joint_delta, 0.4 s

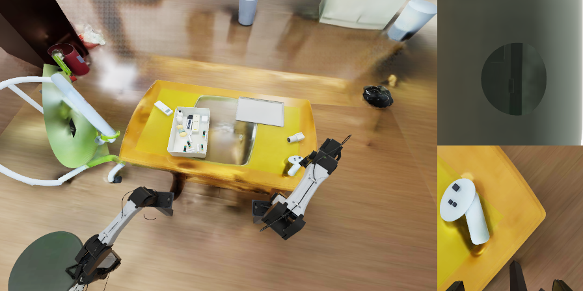R joints -36 55 59 -70 7 14, 154 -448 636, 25 -34 -91, -79 -62 2, 64. L joints 147 190 101 82 57 -85, -355 706 256, -1 100 -6, 0 6 100, 31. Camera -198 -32 1433, 48 2 -88, 8 -100 2

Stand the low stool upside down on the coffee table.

R500500500500500500501 L503416422498515496469
